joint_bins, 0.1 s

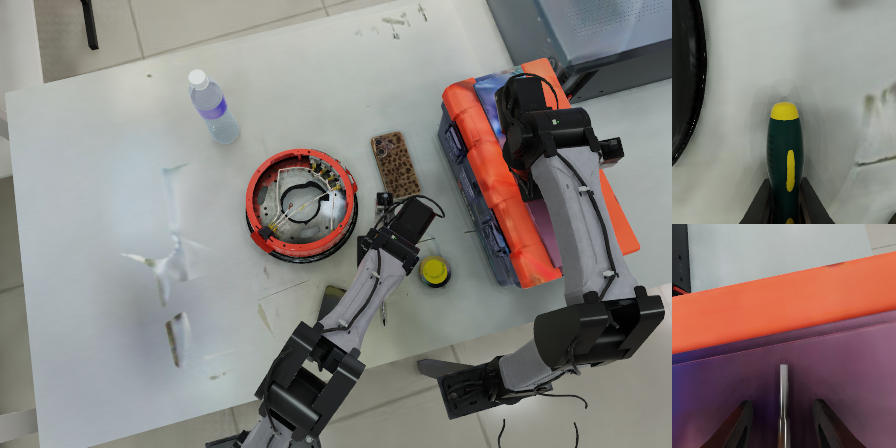R joints -9 103 101 -84 34 89, 324 -372 202, -5 -55 -83, -99 14 -4, 46. L joints -49 121 88 -46 -6 -34, 305 -87 14, 20 -5 -98, -26 -97 0, 19. Camera 153 49 949, 24 -7 -97, -26 -97 0

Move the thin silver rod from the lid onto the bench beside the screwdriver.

128 128 128 128 128 128 128 128 131 130 127 128 128 0
